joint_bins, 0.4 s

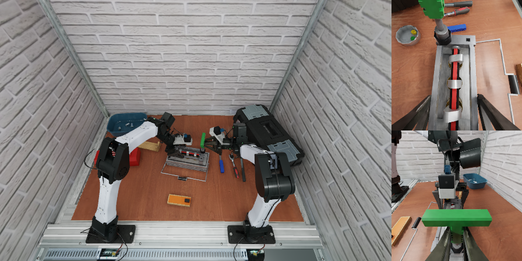R joints 6 102 56 10 -71 -35, 376 -107 178, 17 97 -20, 98 -18 0, 19. L joints -27 126 104 -57 36 69, 376 7 103, -12 -60 -79, -98 19 0, 64. Camera -123 -59 886, 64 0 -77, 0 -100 1

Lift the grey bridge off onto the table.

127 125 128 134 127 131 0 128 128 128 126 128 128 67
